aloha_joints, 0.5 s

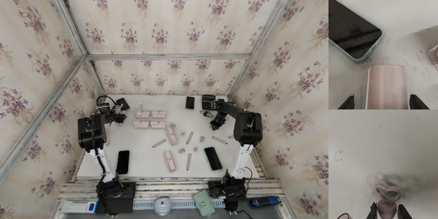R joints -4 120 85 -55 1 -44, 385 -333 28, 0 -2 -100, 65 -76 1, 25. L joints 15 118 70 -3 25 27, 495 364 42, 66 -26 -71, -36 -93 1, 65. Camera -133 56 875, 63 -2 -77, -2 -100 1
[0.258, 2.061, 1.217, -0.058, 0.433, 0.475, 0.69, -0.078, 2.091, 1.485, -0.967, 0.023, -0.769, 0.26]

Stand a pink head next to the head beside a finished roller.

[0.241, 2.064, 1.211, -0.040, 0.426, 0.464, 0.47, -0.074, 2.089, 1.551, -1.045, 0.015, -0.765, 0.37]
